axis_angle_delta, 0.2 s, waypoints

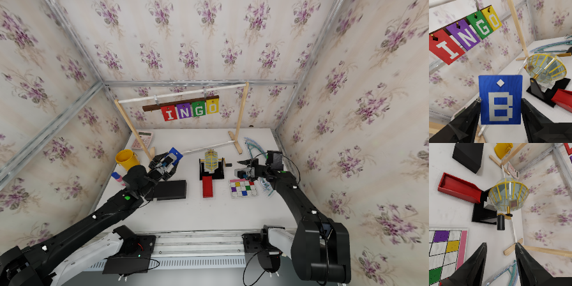R 308 -200 165, 49 72 -50, 69 3 72, 46. L 312 131 240, 88 -44 -16, -46 -73 -50, 63. Camera -56 -60 791, 64 -2 -77, -2 -100 1

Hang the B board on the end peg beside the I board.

right position: 0.0 0.0 -0.1; rotation: 0.17 -0.83 0.54 0.5; gripper: 4.5
left position: 2.0 2.4 4.8; rotation: -0.62 -0.37 0.69 18.3; gripper: 5.2
